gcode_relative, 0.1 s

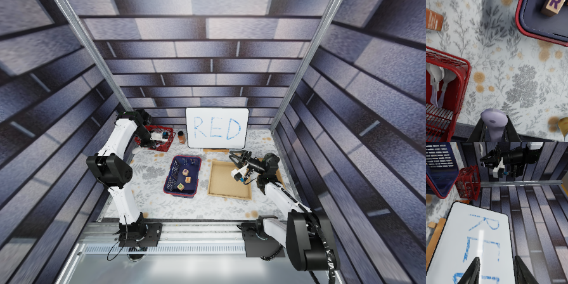R 308 -158 254, 50 87 -1, 1 0 100, 40. L 415 297 189, 8 -10 -99, -99 -15 -7, 21. Camera -50 -58 799, 63 0 -77, -1 -100 0

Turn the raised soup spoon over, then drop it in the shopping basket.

T2 G91 G1 X1.0 Y2.6 Z-1.0 A1.1 B0.2 C-1.3 S0.0
